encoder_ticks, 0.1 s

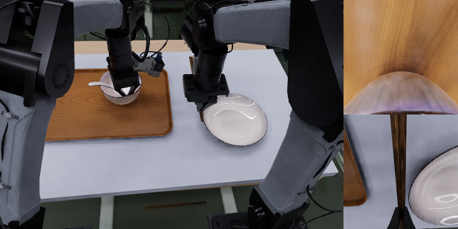R joints 16 101 69 -59 0 18, 296 -144 70, -1 0 -100, -3 -100 0, 7. L joints -23 133 107 -67 1 53, 400 56 34, -4 1 -100, -97 -25 4, 51. Camera -84 -5 564, 59 -10 -80, -10 -99 5
2230,3197,2835,1379,2048,2251,7,1781,3557,3270,1282,2054,2646,51

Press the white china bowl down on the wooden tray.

2228,3295,2949,1374,2052,2244,0,1781,3557,3270,1282,2054,2646,52
